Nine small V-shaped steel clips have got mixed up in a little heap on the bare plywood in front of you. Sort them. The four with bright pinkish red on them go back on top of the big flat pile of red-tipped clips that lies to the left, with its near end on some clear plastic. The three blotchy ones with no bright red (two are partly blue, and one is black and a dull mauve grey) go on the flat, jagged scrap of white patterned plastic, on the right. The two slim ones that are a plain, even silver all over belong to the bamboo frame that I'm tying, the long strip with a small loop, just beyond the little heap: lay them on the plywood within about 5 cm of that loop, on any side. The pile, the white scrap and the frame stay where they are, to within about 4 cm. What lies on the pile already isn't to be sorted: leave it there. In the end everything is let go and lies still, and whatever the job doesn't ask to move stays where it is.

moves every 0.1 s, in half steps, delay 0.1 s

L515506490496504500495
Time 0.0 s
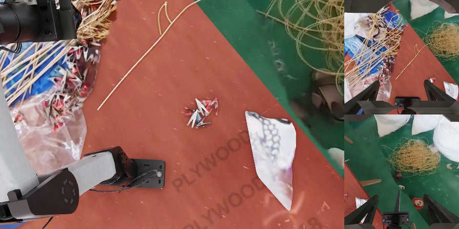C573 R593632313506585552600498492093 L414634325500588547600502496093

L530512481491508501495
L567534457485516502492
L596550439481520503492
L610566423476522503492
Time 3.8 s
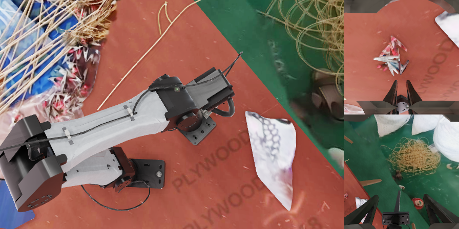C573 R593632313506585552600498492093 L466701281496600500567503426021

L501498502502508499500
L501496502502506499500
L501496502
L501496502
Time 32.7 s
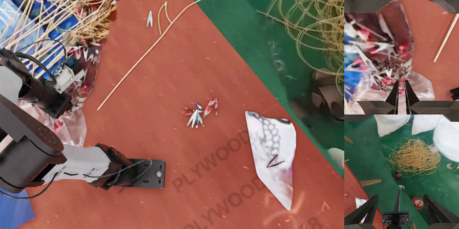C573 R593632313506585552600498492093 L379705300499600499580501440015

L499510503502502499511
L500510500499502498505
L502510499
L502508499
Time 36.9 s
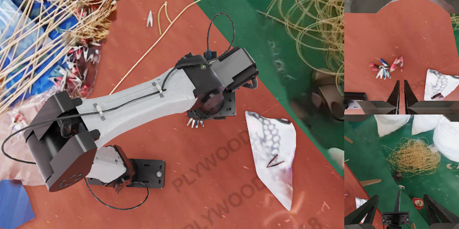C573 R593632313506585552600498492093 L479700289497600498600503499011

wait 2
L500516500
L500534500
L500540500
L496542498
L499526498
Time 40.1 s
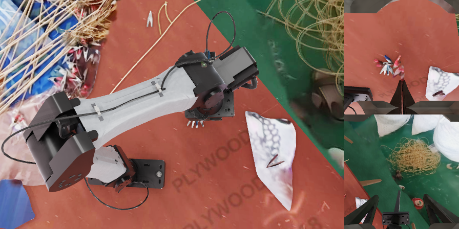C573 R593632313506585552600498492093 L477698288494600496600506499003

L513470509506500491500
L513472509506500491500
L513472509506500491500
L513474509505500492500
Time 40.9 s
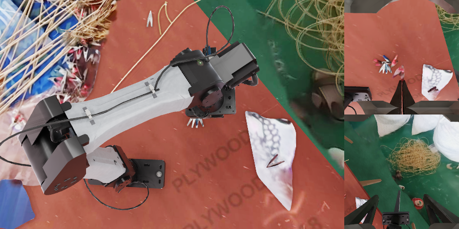C573 R593632313506585552600498492093 L479695289498600498600502499003

L470508505498502504500
L441514512497502507500
L390516528494506506500
L352518542494512506500
L333516543493520504500
L330514535495530503500
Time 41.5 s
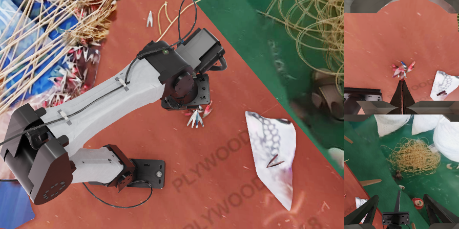C573 R593632313506585552600498492093 L463694296498600498600502503003

L327516522494536502500
L329516514494540502500
L329518500493544500500
L331518491493548500500
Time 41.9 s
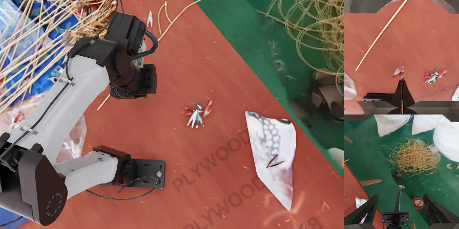C573 R593632313506585552600498492093 L434694303499600499600501499003

L329514485493550500500
L330510487494550499500
L331510477493550497500
L332512471495548496500
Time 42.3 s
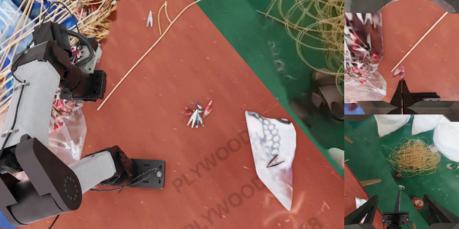C573 R593632313506585552600498492093 L404694302499600499600501490003

L346524463497544495500
L358536460500542496500
L409564461497536492500
L452584462494530490500
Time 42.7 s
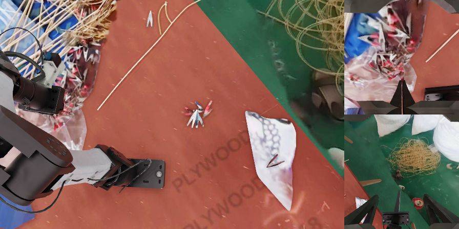C573 R593632313506585552600498492093 L378697296498600498598501479003

L481568481497524492500
L493548493500518496500
L501528497501512497500
L506524491498506494500
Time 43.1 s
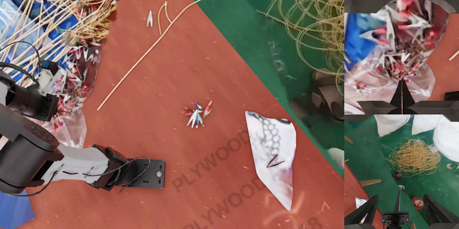C573 R593632313506585552600498492093 L371703296496600500595504469003

L511524488496504493500
L511524488496502493500
L511524488497502492500
L511524488497502492500
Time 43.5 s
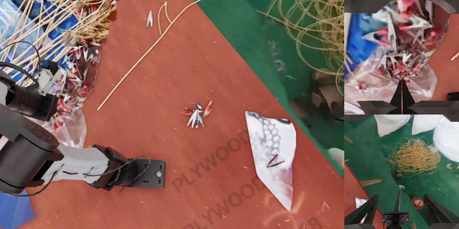C573 R593632313506585552600498492093 L370703296496600500595504468003

L511522488497502492500
L509516492498500494500
L505508497
L503504501
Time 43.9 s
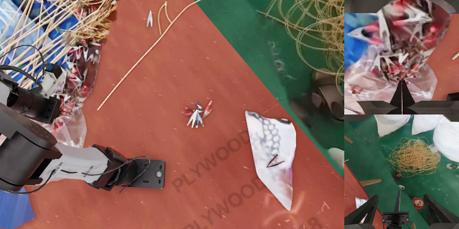C573 R593632313506585552600498492093 L372706295498600498594502467003

hold
hold
L501500502499500498514
L501500502499500498511
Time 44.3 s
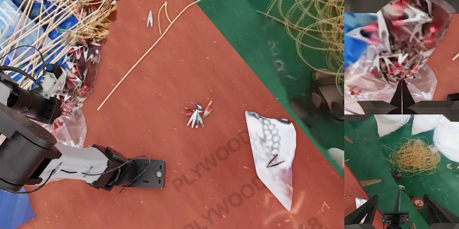C573 R593632313506585552600498492093 L372706295499600499594501467006

L501498502500500500505
hold
L498496501
L498496501
L498496501
L498496501
L498496501
L498496501
L498496501
L498496501
L497496502
L498496504
L498496504
L497496502
L497496502
L497496502
L497498502
L497498502
L498498501
L489464509503500505500
L480430517508500509500
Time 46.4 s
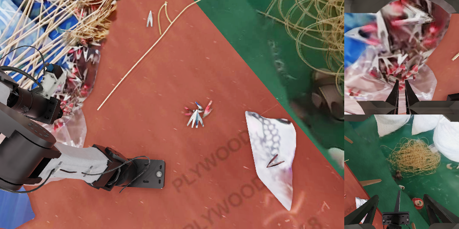C573 R593632313506585552600498492093 L372706295499600499594500467014

L532424527507500507500
L589438529504502502500
L645470531498504497511
L664496531497500495511
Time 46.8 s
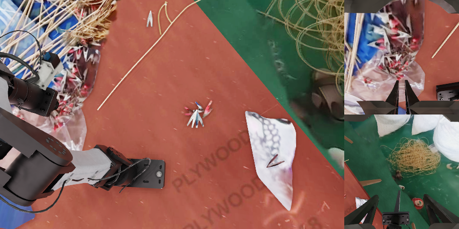C573 R593632313506585552600498492093 L379693300495600503593506463017

L674514517494498494506
L673520508493494493500
L670518496494494494500
L671518489492494495500
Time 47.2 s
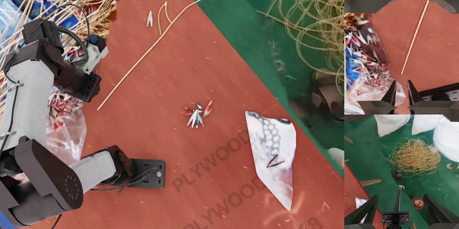C573 R593632313506585552600498492093 L408692306496600505587506452025

L672514483492494495500
L671510486493494497500
L669510475492492498500
L669508471493492500500
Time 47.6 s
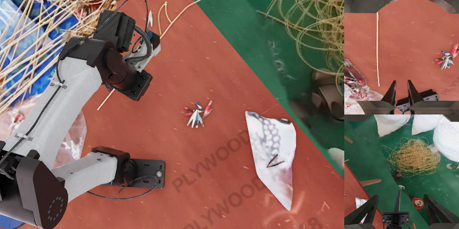C573 R593632313506585552600498492093 L438692305499600505582503442025

L660512465494492499500
L652516460496494500500
L624526464497494502500
L603534468497494502500
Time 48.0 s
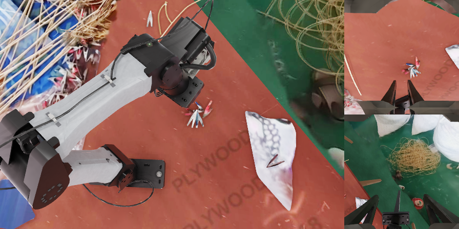C573 R593632313506585552600498492093 L465692299500600503578501437025

L552546474494494506500
L518554477494496509500
L498542485495496510500
L489536483495498510500
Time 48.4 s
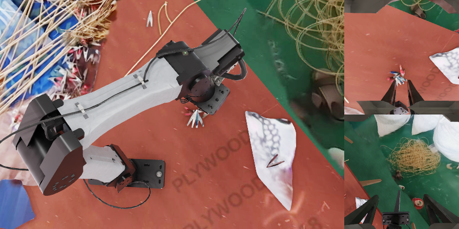C573 R593632313506585552600498492093 L475696296501600503578500437025

L486532485495498510500
L486532485495500510500
L487530487495500510500
L487530487495500510500
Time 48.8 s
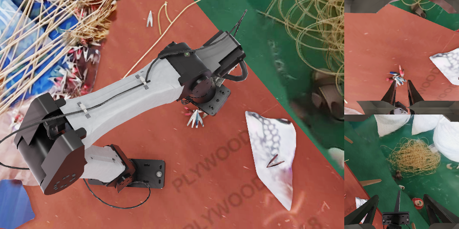C573 R593632313506585552600498492093 L475697295501600502578501437025

L489524490496500509500
L494514494
L497506499
hold
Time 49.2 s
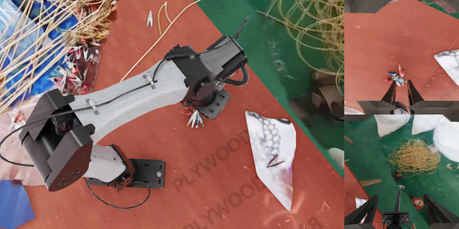C573 R593632313506585552600498492093 L474700294497600499578502437025

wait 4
L500516500
L500534500
L496540498
L495538496
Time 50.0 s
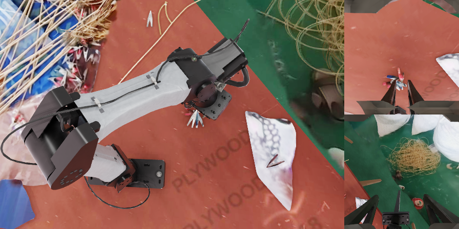C573 R593632313506585552600498492093 L475704294498600500578502437025

L498520497
L499508498
hold
hold
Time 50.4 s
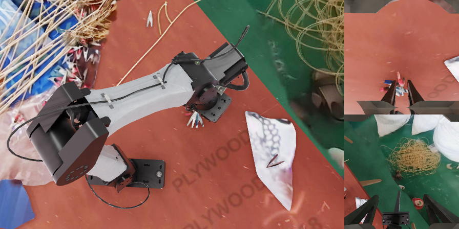C573 R593632313506585552600498492093 L474708293497600499578502437025

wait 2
L501506502
L501514502
L497516499
L495514496
L497506499498502501495
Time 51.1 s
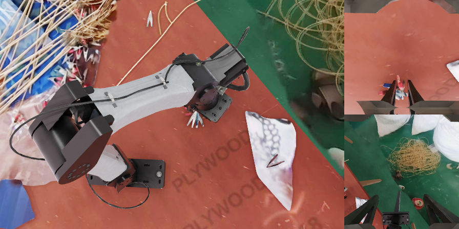C573 R593632313506585552600498492093 L474710293497600500578502437025

L498502501500502500495
L500500500500502500492
L500500500500502500492
L498500501500502500492
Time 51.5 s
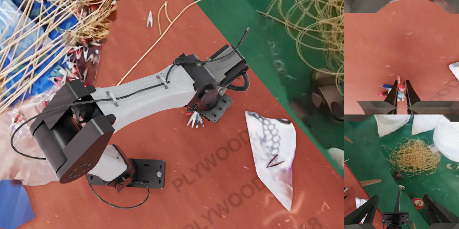C573 R593632313506585552600498492093 L474710293497600500578502437016

L500500500500502500494
L500500500500502500495
L498500501500502500495
L500500500500502500506
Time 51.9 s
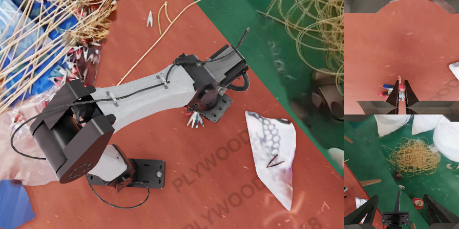C573 R593632313506585552600498492093 L474710293497600500578502437013

L510482508504500495500
L522462517506500491500
L521434515506500491500
L522406517507500488500
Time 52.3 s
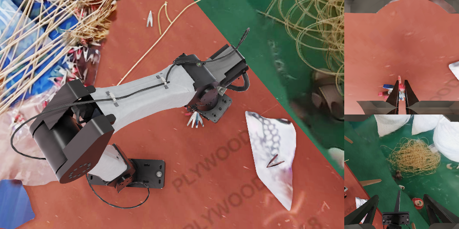C573 R593632313506585552600498492093 L474709293496600499578502437013

L514404510506500491500
L505412504504500495500
L505440504
L513460509505500492500
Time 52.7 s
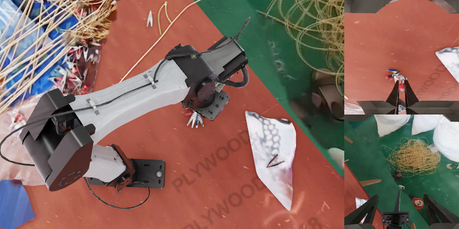C573 R593632313506585552600498492093 L473699292494600498577503437013

L517468513506500491500
L515470512506500491500
L515470512506500491500
L514472510506500491500
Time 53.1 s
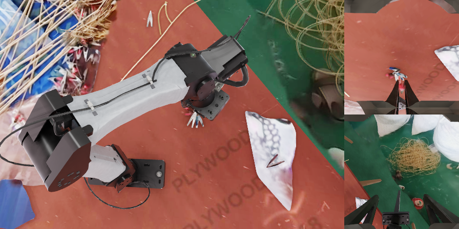C573 R593632313506585552600498492093 L473698292494600497577503437013

L513476509505500492500
L506484506
L504494502
hold
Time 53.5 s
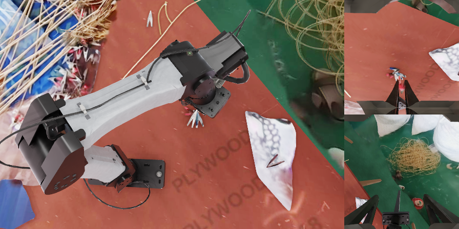C573 R593632313506585552600498492093 L474695294497600500577502437013

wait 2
L469508500497496502500
L441514500496496505500
L388516507494494506500
L352518514493494507500
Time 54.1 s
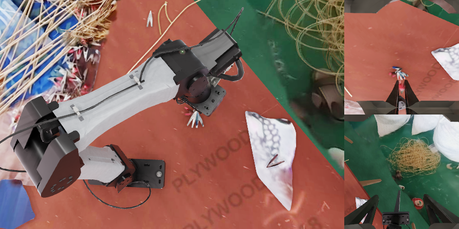C573 R593632313506585552600498492093 L470694295498600500579502438013

L334516518493496504500
L333516516494500502500
L332518512494506502500
L336520510491508501500
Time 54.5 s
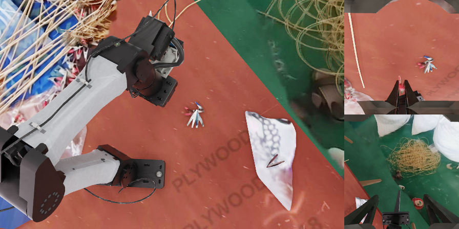C573 R593632313506585552600498492093 L447694300498600500585502447013

L336516514493512500500
L336512522493514500500
L338514520494516499500
L337514523493516497500
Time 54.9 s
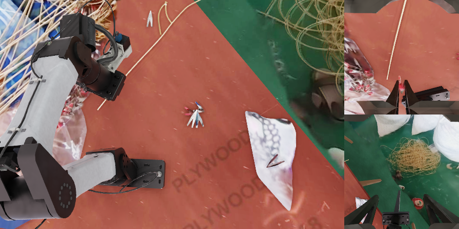C573 R593632313506585552600498492093 L415694305498600500589501454013

L348526518496516498500
L361538520498516497500
L410566500494514494500
L450586485490512492500
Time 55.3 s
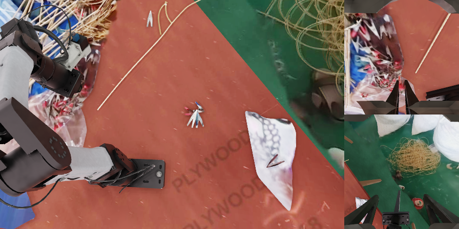C573 R593632313506585552600498492093 L389697309498600499589501454013

L487580480489510490500
L508570471487506491500
L508538486494504494500
L499512503502504499500
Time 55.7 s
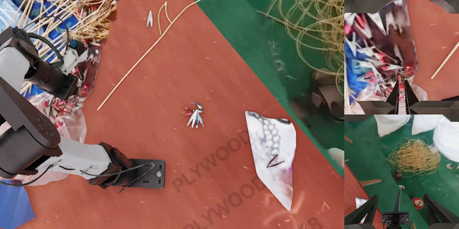C573 R593632313506585552600498492093 L384705310498600499587501450013

L499508503502502499516
L501510502502500499516
L501510502499500498509
L502510499
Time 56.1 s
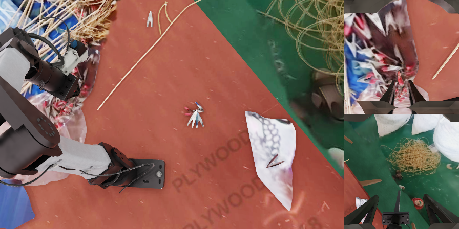C573 R593632313506585552600498492093 L383705310498600499586501449028

L502510499
L502510499
L502510499
L502508499
L503508498
